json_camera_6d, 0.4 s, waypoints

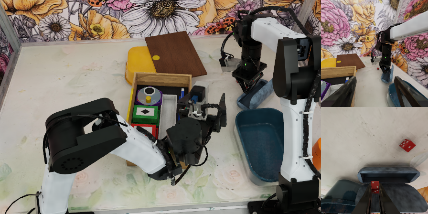R 296 -60 1004, 13 71 70, 71 -55 43, 15. L 127 -31 787, 34 -79 51, 92 17 -35, 77. Camera 813, 0 -61 -79
{"right": {"position": [0.296, -0.060, 1.004], "rotation": [-0.688, -0.442, 0.576, 0.714, -0.554, 0.427], "gripper": 0.015}, "left": {"position": [0.127, -0.031, 0.787], "rotation": [-0.192, -0.591, -0.783, 0.920, 0.170, -0.354], "gripper": 0.077}}

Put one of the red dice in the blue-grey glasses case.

{"right": {"position": [0.296, -0.058, 1.003], "rotation": [-0.688, -0.430, 0.584, 0.712, -0.552, 0.433], "gripper": 0.000}, "left": {"position": [0.127, -0.031, 0.787], "rotation": [-0.192, -0.591, -0.783, 0.920, 0.170, -0.354], "gripper": 0.078}}
